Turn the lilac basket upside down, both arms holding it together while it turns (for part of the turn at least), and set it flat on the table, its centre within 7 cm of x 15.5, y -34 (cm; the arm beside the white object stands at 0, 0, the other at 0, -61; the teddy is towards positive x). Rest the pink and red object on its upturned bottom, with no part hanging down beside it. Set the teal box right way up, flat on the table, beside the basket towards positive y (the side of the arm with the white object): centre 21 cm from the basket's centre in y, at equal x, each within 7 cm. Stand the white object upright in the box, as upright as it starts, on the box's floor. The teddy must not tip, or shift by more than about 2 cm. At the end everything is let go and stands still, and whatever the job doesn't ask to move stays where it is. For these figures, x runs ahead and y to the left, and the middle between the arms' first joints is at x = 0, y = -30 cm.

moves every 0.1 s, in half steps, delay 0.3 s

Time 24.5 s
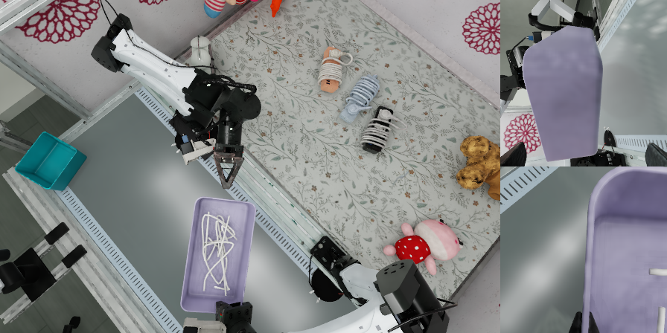C575 R484682218451579536512465593004 L486664286491523403490596524093

L496496499
L496496499
L497496500
L497496500
L497496500
L497496500
L497496500
L497496500
L497498500
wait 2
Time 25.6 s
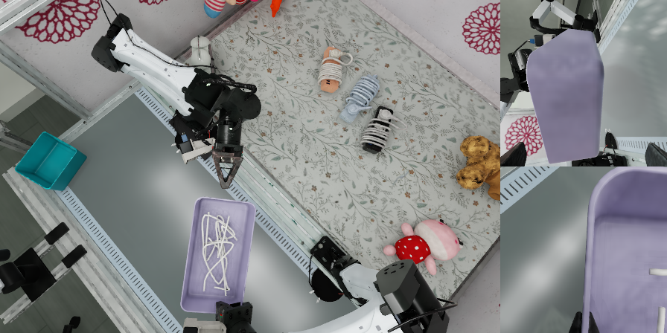C575 R484682218451579536512465593004 L486664286490523403490597524093

hold
L500500492
L501500484500500503500
L503502467503502503500
L513504454504500504500
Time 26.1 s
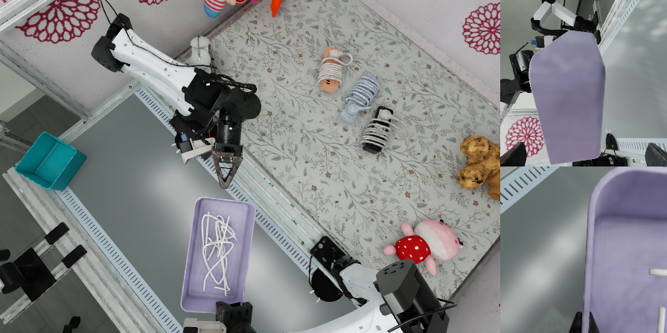C575 R484682218451579536512465593004 L485663286488523403490597524093

L518504443504498504500
L522496439503496503500
L524490448500492497500
L526486458498492496500
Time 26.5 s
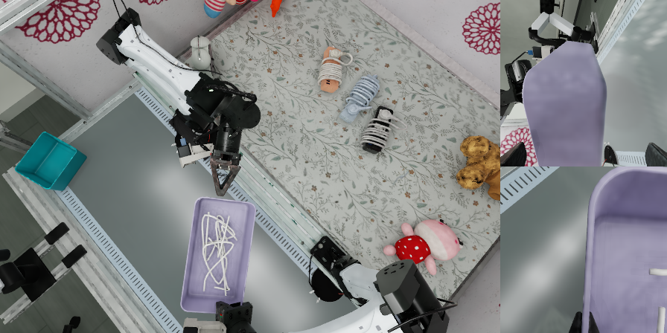C575 R484682218451579536512465593004 L484665280481525405488595527093

L523488475497490494500
L519488485496490496500
L515490493496492496460
L513492495497492497460
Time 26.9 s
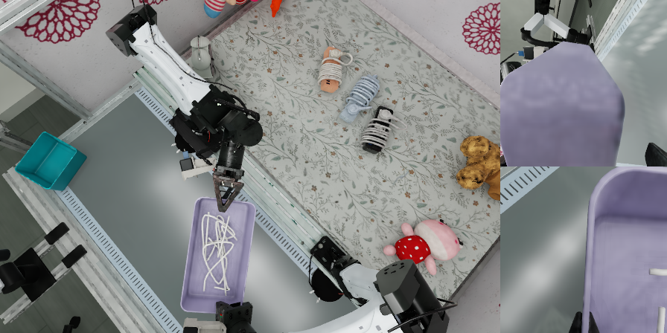C575 R484682218451579536512465593004 L485666274480527406487595530093

L510496495499494499460
L508498497500494500460
L508498497500494500460
L508498497500494500460
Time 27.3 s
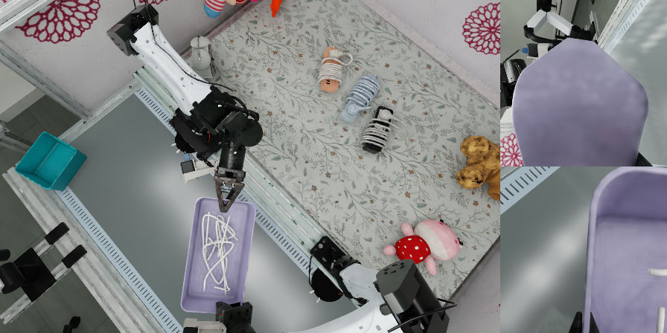C575 R484682217451579536512465593004 L486665273481526405487595528057

L508498497500494500460
L508498497
L508498497
L507498498
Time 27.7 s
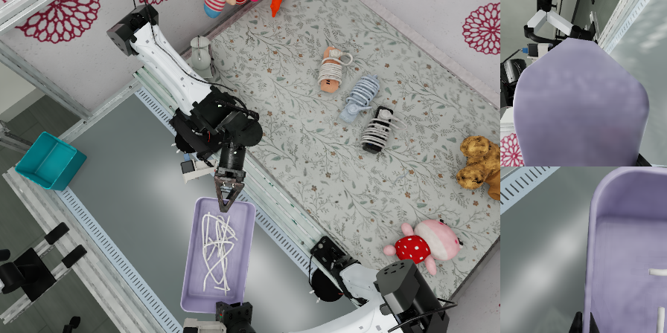C575 R484682217451579536512465593004 L486665273481526405487595528057

L508500500
R502496504500500503496 L507494501500494503490
R503490506502498507496 L509488503502494507490
R506476508502494518496 L510472504502490518490
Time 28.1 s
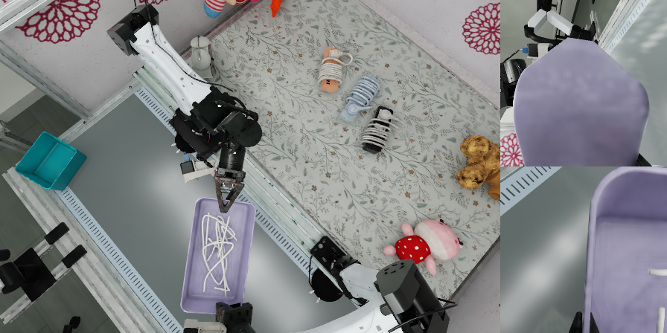C575 R484682217450579536512465593004 L486664273482526405487595528057

R507464510504492525496 L513460507504488525490
R507448513504490537496 L512448511504484537490
R503440514504488542496 L510440512504484542490
R500436514503488547496 L512436514503484547490
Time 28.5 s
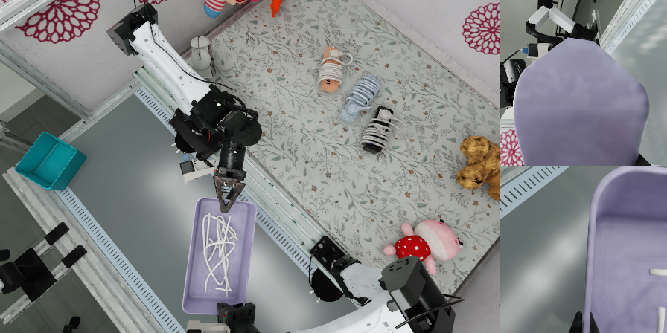C575 R486679217444575535511465593004 L487662273484526405480594529057

R496434513503488549496 L509436514504484548490
R495432511503488549496 L509436514503486549490
R493432510503488549496 L509436514503486549490
R492430509501488548496 L509436514501486548490
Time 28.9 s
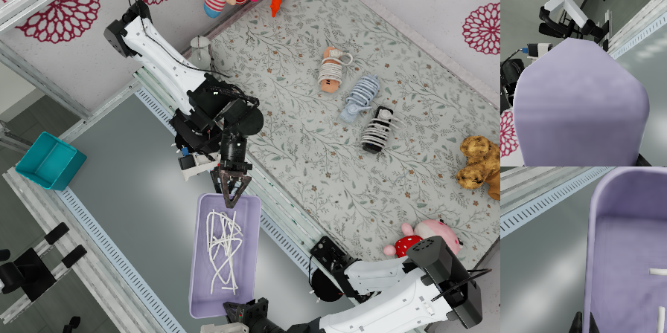C575 R489671219427561530510466593004 L489652275487524404458587528057

R492430509501488548496 L509438511501486548490
R492430506501488548496 L509438511501486548490
R493430507501488548496 L509438511501486548490
R493428507500488547496 L509438514500486547490
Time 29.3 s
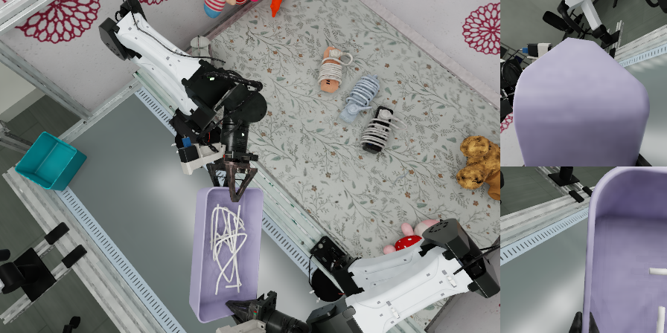C575 R491662222412541524510467594004 L491642276489523403437574525057

R493426507500488547496 L509438514500486547490
R494426506498486548496 L510438515500486547490
R497426506500486550496 L512438514501486548490
R500424506500486550496 L512436514501486548490
